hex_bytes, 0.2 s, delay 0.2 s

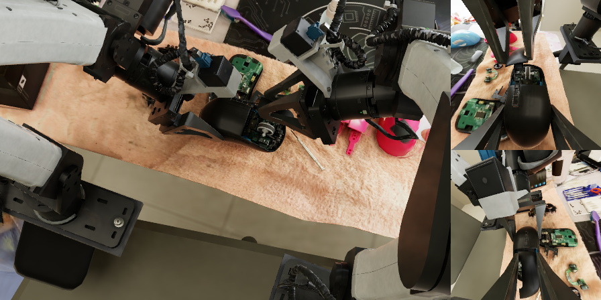R 59 614 303, -85 50 15, 31 25 92, 27. L -5 663 309, 79 56 -26, -32 0 -95, 62. Camera 720, 0 93 36, 100 0 0

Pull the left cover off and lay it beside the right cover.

800800800800800800C428017FB801800800800797
